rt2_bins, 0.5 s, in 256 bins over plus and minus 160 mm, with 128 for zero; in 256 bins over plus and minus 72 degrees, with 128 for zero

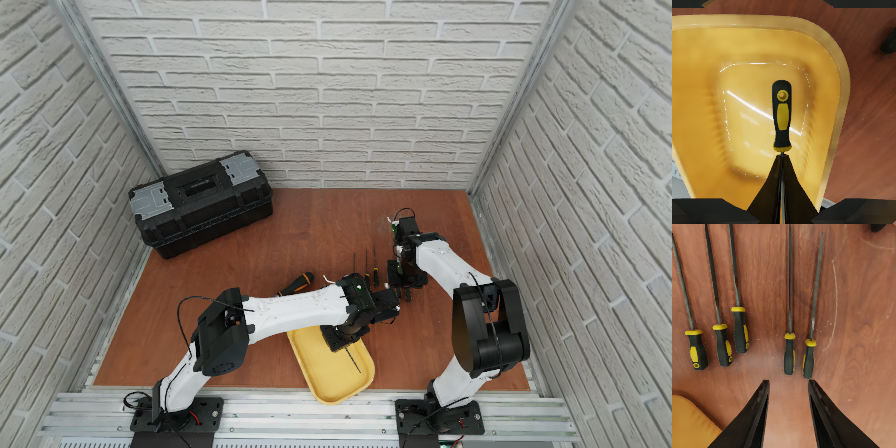R 321 -247 66, 16 0 -99, -1 -100 0, 39. L 161 -74 73, 5 12 -99, 50 -86 -7, 3. Camera -112 -55 888, 62 -1 -79, 1 -100 1

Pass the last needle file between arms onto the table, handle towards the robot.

0 123 143 137 130 120 125 144 190 153 161 104 170 169 255
